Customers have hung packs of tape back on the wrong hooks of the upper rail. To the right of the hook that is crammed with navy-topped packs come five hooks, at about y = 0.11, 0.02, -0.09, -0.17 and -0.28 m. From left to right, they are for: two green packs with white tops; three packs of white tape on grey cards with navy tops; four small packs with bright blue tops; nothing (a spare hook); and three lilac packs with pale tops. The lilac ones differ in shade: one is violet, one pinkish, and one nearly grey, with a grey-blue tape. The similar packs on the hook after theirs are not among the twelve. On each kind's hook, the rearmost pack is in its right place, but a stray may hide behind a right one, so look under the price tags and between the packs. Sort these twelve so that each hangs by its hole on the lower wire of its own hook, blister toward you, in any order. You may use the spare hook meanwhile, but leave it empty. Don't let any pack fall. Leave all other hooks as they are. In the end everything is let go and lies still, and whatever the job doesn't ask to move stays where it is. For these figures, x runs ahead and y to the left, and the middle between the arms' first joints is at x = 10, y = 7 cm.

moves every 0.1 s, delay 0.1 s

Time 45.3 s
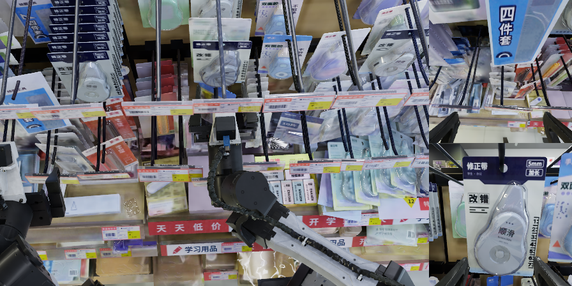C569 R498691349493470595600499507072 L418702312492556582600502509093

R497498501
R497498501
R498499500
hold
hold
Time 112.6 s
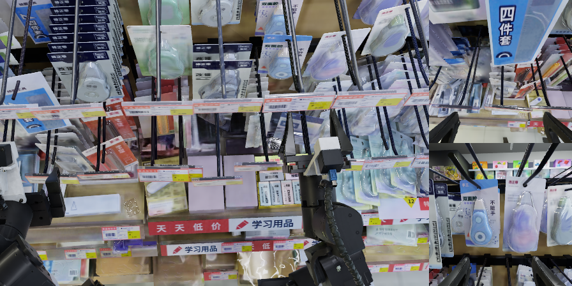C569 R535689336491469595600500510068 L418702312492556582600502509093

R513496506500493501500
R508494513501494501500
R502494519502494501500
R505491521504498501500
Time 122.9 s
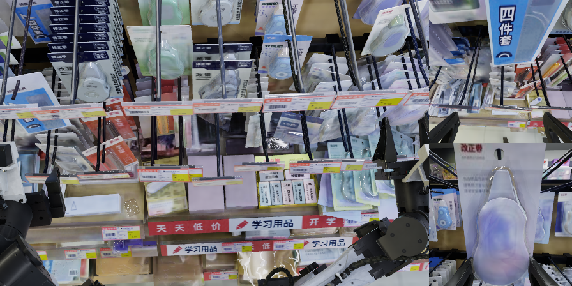C569 R572688334489470595599498511059 L418702312492556582600502509093

R512509506498502506490
R513509505498502506490
R508505503499501504490
R504502501500501502490
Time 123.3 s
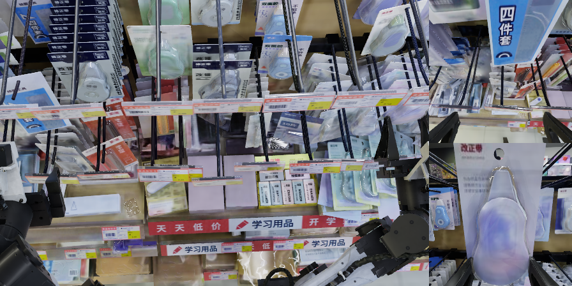C569 R574689335489471595599500512059 L418702312492556582600502509093

R502501500
R502501500
R502501500
R502501500
R502501500
R502501500
R502501500
R502501500
R502501500
R502501500
R503501500
R503502500
R502502500
R499502502500499501490
R497503504499497501490
R497503505499497502490
R499504506499498502490
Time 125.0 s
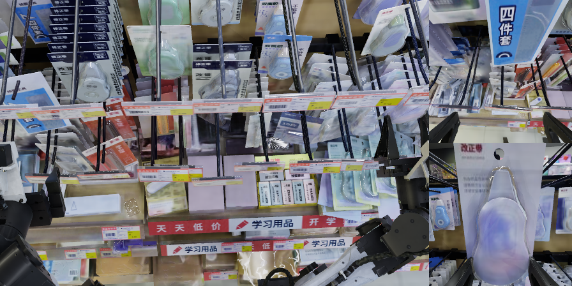C569 R573689335488471595599501513059 L418702312492556582600502509093

R501503507500498503490
R503502508501499504490
R502503509500499505490
R501504509500498504490
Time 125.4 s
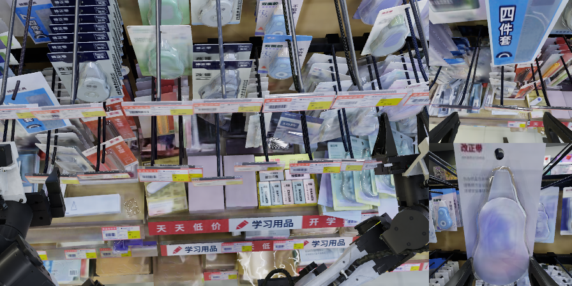C569 R572689337486470595599502515059 L418702312492556582600502509093

R501503505
R501503503499499501490
R501502502
R501502502
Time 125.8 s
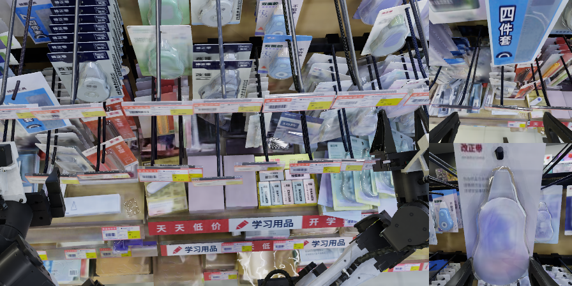C569 R572689338485470594599504516059 L418702312492556582600502509093

R501502502
R501502502
R501502502
R501502501
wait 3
R504502510500504498490
R509503519501509497490
R509502528502511496490
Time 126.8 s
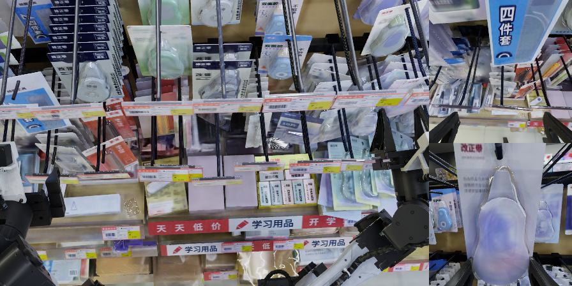C569 R571690340485470594599504516059 L418702312492556582600502509093

R509501532502513495490
R507498526502510496490
R505496519502508496490
R505496510501505498490
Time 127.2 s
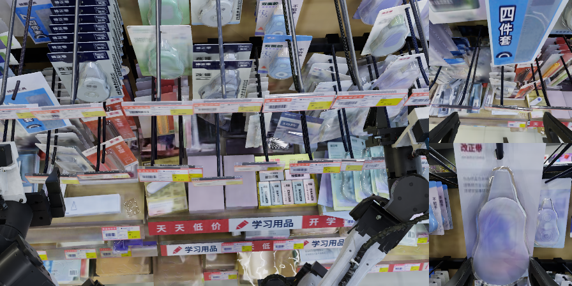C569 R571692350490470595599502511059 L418702312492556582600502509093

R502497506
R502497502500501499514
R501497501501501499513
R501497500501501499510
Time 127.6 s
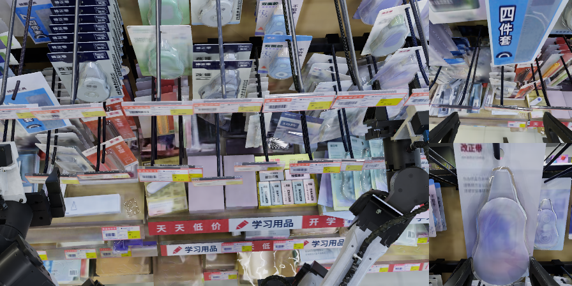C569 R572692353491470595600501509071 L418702312492556582600502509093

R501497499
R500497499
R500498499
R498501490500499500500
R496504482500497500500
R493507477499495500500
